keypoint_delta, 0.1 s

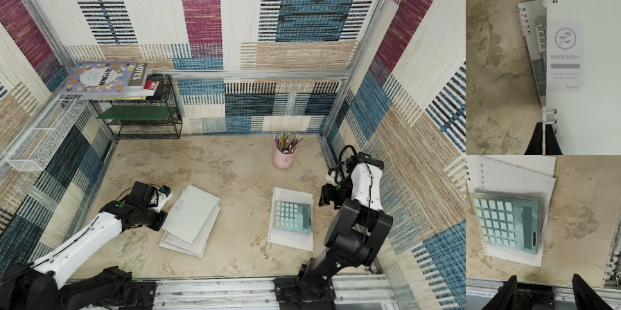R 352 762 374, -17 99 0, 98 17 -10, 60. L -272 810 344, 20 93 32, 89 -4 -45, 5. Camera 905, 0 78 63, 100 0 0

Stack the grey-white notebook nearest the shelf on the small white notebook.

R500500500496499500504501500 L519512476479499516486497508
